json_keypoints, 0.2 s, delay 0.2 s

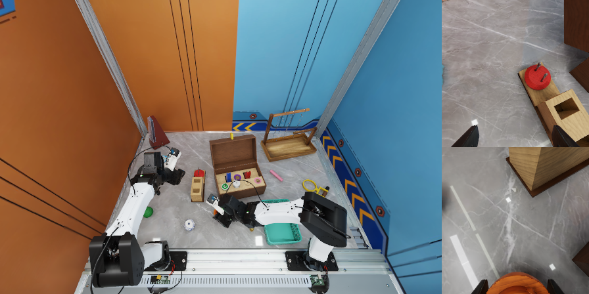R 190 79 31, 33 55 -77, 86 -51 1, 51. L 339 267 162, 64 -29 -71, -42 -91 0, 64. Camera -127 59 879, 65 1 -76, 0 -100 -1
{"right": {"points": [150.9, 13.1, 123.0, 159.9, 97.0, 30.6, 221.0, 60.9, 31.0]}, "left": {"points": [261.8, 302.1, 247.5, 321.2, 228.7, 162.3, 356.3, 305.3, 162.5]}}

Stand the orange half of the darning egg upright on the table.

{"right": {"points": [151.0, 13.2, 123.1, 151.6, 101.9, 30.5, 229.3, 55.9, 31.0]}, "left": {"points": [261.6, 301.9, 247.4, 320.9, 227.9, 162.7, 356.4, 304.2, 162.7]}}
